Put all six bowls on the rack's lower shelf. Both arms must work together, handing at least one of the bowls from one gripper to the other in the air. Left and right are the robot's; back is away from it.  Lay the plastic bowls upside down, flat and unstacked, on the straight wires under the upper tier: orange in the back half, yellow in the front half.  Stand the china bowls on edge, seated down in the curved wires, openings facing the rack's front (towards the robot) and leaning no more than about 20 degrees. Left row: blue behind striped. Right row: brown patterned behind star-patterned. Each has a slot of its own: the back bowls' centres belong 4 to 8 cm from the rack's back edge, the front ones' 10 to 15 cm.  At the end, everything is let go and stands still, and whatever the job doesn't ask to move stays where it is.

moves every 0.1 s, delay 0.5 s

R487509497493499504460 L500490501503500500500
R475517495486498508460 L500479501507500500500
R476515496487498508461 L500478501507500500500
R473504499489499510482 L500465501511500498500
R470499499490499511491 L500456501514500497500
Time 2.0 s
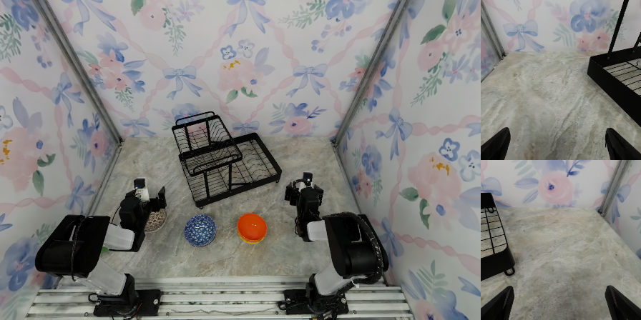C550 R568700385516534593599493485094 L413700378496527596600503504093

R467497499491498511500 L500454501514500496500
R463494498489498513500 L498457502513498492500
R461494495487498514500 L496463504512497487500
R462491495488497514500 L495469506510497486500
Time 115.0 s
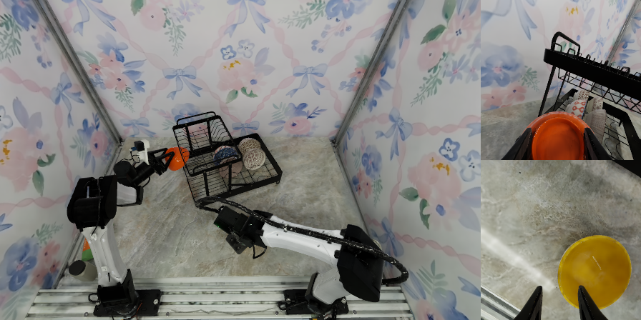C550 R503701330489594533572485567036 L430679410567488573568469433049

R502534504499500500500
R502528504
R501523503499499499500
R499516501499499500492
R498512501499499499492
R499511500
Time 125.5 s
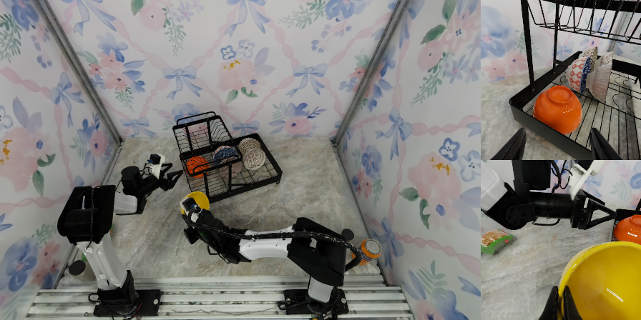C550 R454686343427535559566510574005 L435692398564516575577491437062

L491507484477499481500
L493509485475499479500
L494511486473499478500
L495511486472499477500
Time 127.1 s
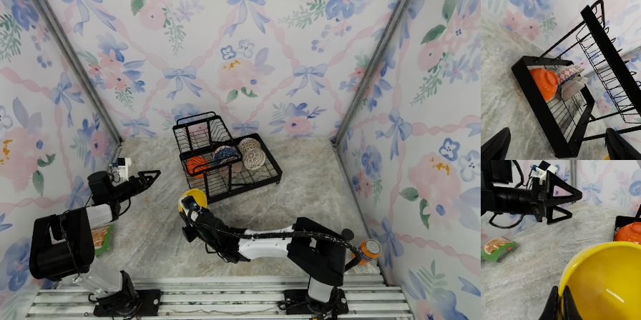C550 R452681343426529560565512575005 L419684383564520574555420474092

R476498512505497508496 L500509477474498475500
R477501514505497508496 L500508477475498476500
R479503516505498507496 L500507478476498476500
R486504512504499505496 L501507483481500482500
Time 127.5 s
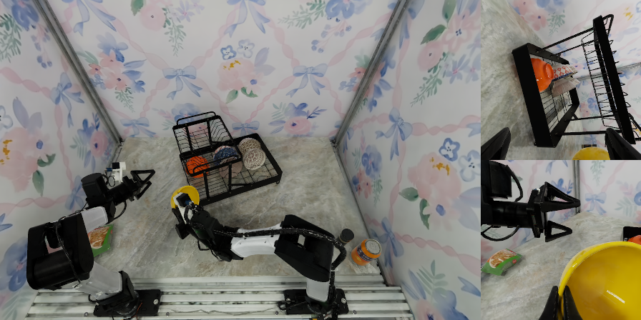C550 R445679346423521560563515576005 L417683379565521574538408492092

R487504510504499505496 L502508484482500483500
R488503509503499504496 L503509485483500483500
R486504511503499504496 L502508485484500484500
R490507509503499502496 L502508487487501486500
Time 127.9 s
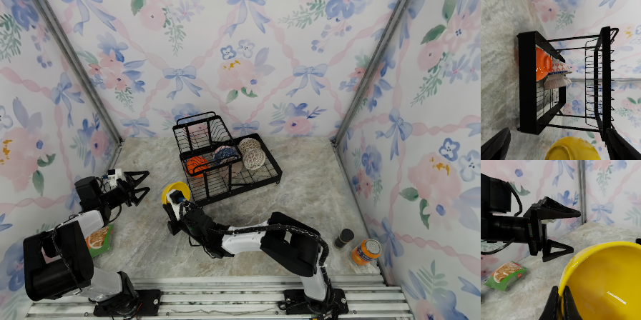C550 R438677348420512559560518578005 L415682374565521573520403510092

R492509508502499502496 L503508488488501488500
R493511507502499501496 L503509488488501488500
R492510508502499502496 L503508488488501488500
R492510508502499502496 L502508488488501488500
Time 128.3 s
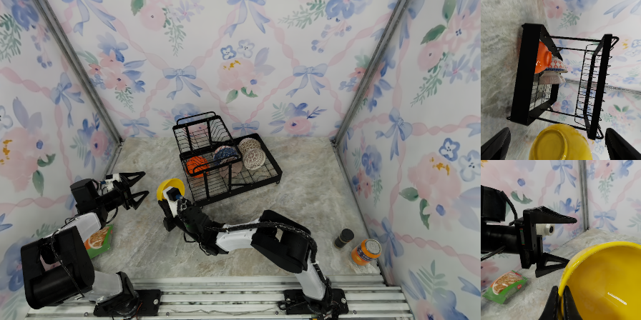C550 R433676352419505558558519579005 L414681371565521573505403523092

R492510509502499502496 L502508488488501488500
R494510507 L503509489489502490500
R496510505 L504510490491502491500
R497511503 L504510492492502493500
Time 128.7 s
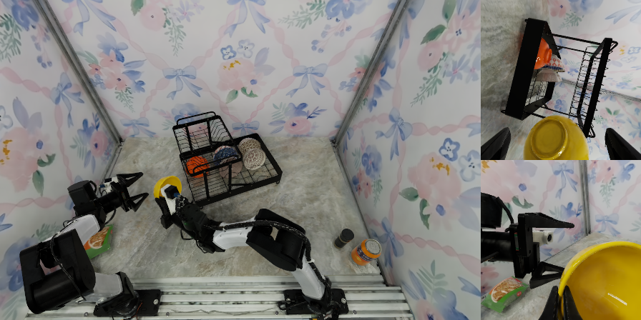C550 R431675353419503558557520579005 L414681370565520573499404527092

R498511503 L504509493493502493500
R499511502 L504509493494503494500
R500508502 L504509494494503494500
R500502501 L503509494495502495500
